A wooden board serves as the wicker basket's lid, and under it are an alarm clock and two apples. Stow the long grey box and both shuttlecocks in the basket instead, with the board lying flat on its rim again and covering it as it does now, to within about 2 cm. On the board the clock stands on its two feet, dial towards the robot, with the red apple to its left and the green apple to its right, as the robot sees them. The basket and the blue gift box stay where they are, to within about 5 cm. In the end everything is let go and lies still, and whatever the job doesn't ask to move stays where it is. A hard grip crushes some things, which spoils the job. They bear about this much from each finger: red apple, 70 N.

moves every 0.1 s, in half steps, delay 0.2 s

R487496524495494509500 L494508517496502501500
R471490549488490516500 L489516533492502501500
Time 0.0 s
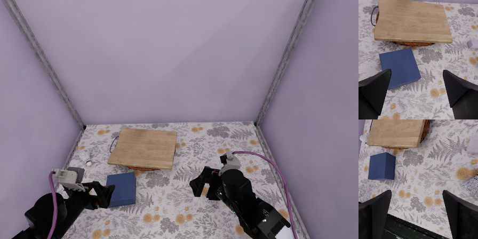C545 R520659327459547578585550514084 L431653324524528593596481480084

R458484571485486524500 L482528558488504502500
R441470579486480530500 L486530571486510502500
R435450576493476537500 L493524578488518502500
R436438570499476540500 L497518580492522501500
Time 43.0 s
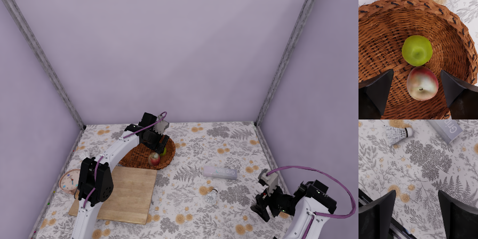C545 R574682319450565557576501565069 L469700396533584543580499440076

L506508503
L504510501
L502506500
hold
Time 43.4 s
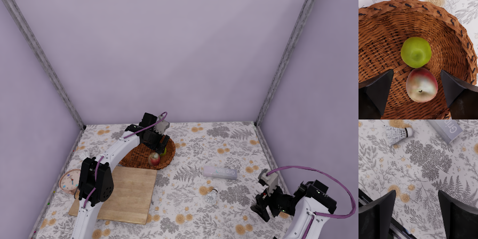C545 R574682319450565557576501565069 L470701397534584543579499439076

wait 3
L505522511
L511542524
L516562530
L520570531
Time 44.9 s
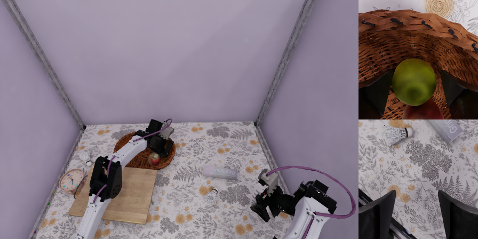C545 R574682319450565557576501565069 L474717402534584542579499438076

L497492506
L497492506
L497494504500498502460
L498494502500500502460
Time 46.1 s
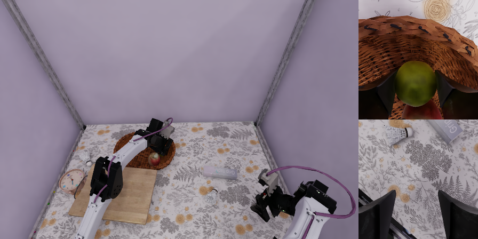C545 R574682319450565557576501565069 L476715400533585541578500438058

L516340488520496489490
L505380493513496492490
L499416492509496495490
L495442493505494497490
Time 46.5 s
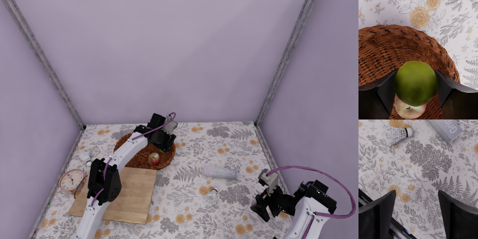C545 R574682319450565557576501565069 L481699398537581546577501436058

L493454493505494497490
L495454495505496497490
L496452497505496497490
L497454495505496497490
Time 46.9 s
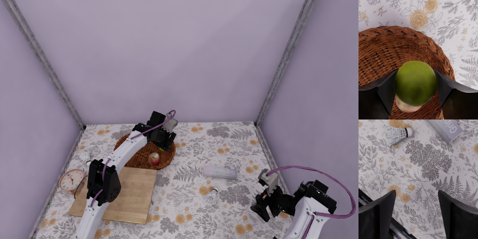C545 R574682319450565557576501565069 L481697398536581546578501437058

L498458500506498497490
L500466502506498497490
L502482502
L502504502
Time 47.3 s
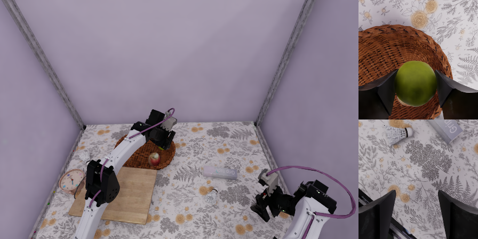C545 R574682319450565557576501565069 L480691398537579549579502438057

L502518502
L502520502
L502518502
L502518502
L500518502
L500518502
L502518502
L502518502
L502518500
L500516500
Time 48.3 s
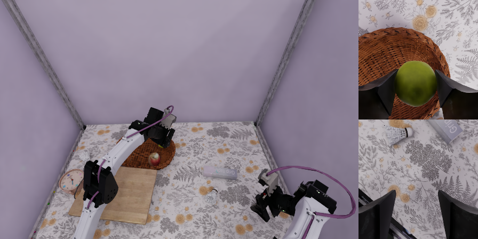C545 R574682319450565557576501565069 L480689398537578550579502439057

L500516500
L498512500
L498508498
L500504498
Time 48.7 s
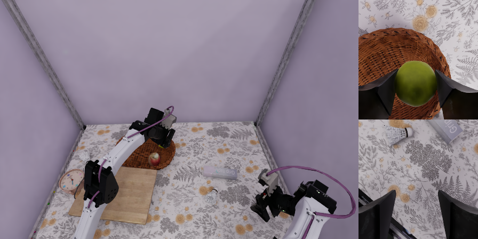C545 R574682319450565557576501565069 L480690398537579549579502439057

L516496472498504500490
L529492448498506502490
L533488440498506502490
L544454429502508498490
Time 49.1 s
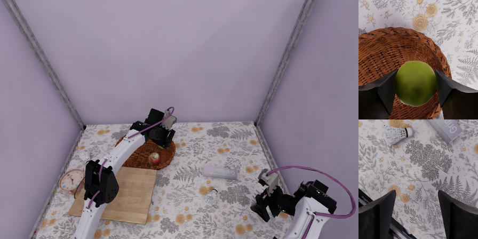C545 R574682319450565557576501565069 L480695396535581547579501438057

L552416432511508491490
L552402428514508490490
L551410440512508487490
L558424433510510489490
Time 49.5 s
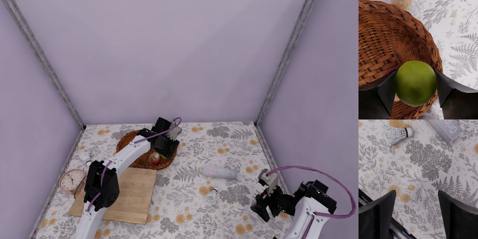C545 R574682319450565557576501565069 L485698385533585542576502435057

L550442432507506491490
L541454425503504494490
L528450443505502495490
L532448446507502493490
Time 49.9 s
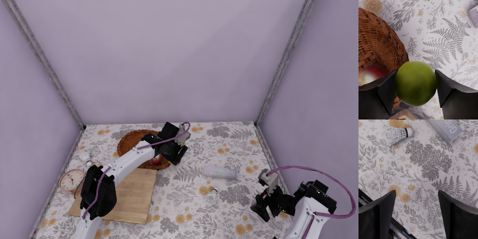C545 R574682319450565557576501565069 L495696373538584539571501429057

L534454440507504493490
L540464429505506495490
L534462442505504493490
L536474446505504493490
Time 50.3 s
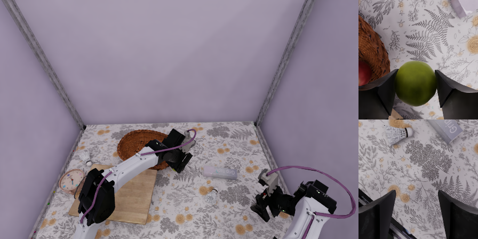C545 R574682319450565557576501565069 L500697364538585537568501427057

L531488450505504493490
L531498448505504493490
L526490461507502493490
L527496465507502491490
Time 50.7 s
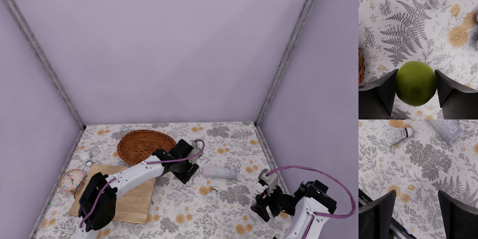C545 R574682319450565557576501565069 L505702354539586533564500424057

L533500466508502489490
L531510466507502491490
L525522477507502491490
L522530489507500491490
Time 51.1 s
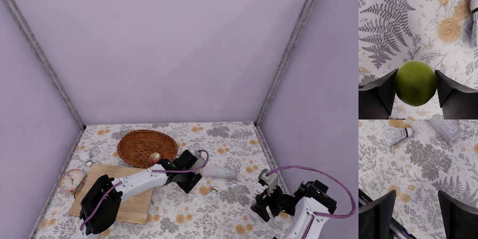C545 R574682319450565557576501565069 L508709347539587531562500422057

L514530502507498491490
L509530507505496493490
L507518511505496495490
L505510509
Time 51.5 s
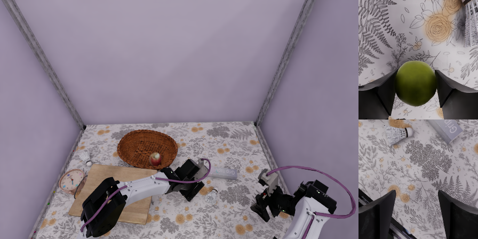C545 R574682319450565557576501565069 L511715343542585532560500420057

L501502506
L499498506
L497500504500498500520
L496500501500498500520
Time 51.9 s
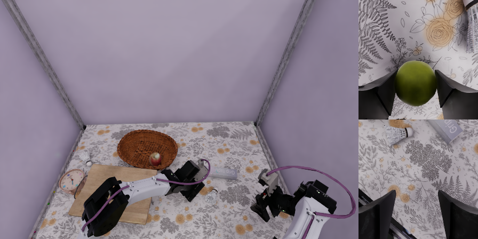C545 R574682319450565557576501565069 L512717344543584533561500420057

L496500501500498500519
L496500501
L496500501
hold
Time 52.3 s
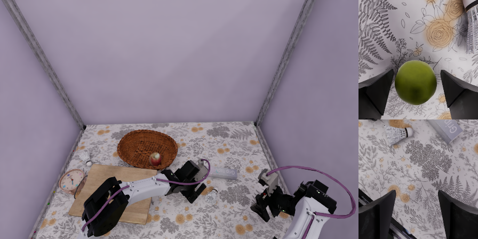C545 R574682319450565557576501565069 L512717344543584533561500421076

hold
L490474497
L485448492
L480420487
L474392482
L482396487
L489416494
